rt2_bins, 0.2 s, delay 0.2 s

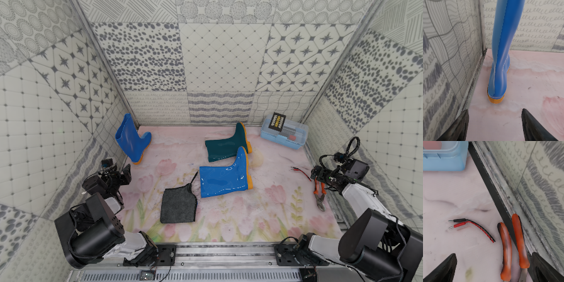R 308 -485 114, 61 -24 -75, -41 -91 -4, 85. L 338 495 128, 96 10 -27, 10 -99 1, 61. Camera -43 64 801, 63 -1 -77, 0 -100 1

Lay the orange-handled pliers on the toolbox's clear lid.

0 117 123 115 127 128 128 21 128 128 128 128 128 128 82
